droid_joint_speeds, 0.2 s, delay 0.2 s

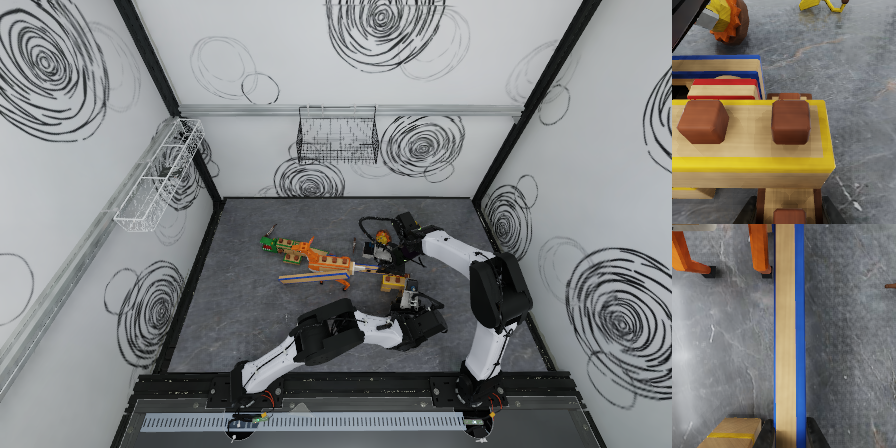R joints 21 109 77 -42 -24 -58, 355 -93 68, 9 47 -88, 99 -14 3, 16. L joints -75 136 89 -3 -55 -46, 273 -172 29, 89 -14 -44, -15 -99 1, 32. Camera -126 65 886, 64 -1 -77, 0 -100 1

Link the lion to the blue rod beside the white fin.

[-0.02, 0.00, 0.00, 0.11, 0.01, -0.07, 0.99, -0.04, 0.05, 0.06, -0.07, -0.05, -0.03, 0.80]
